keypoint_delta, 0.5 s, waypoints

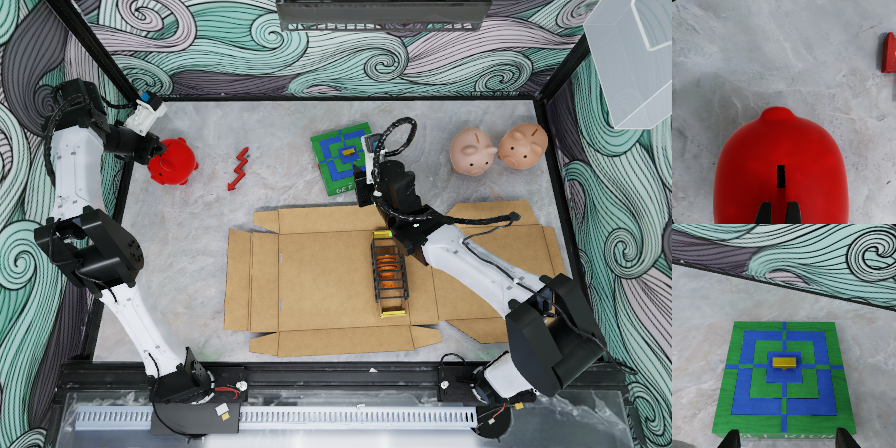R 65 721 403, -27 48 84, 95 0 31, 47. L -420 773 481, 23 88 41, 88 -1 -48, 6. Camera 893, 0 94 35, 100 0 0

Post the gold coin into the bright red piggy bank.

R500500500496500499504500501 L499476491508500493500502498
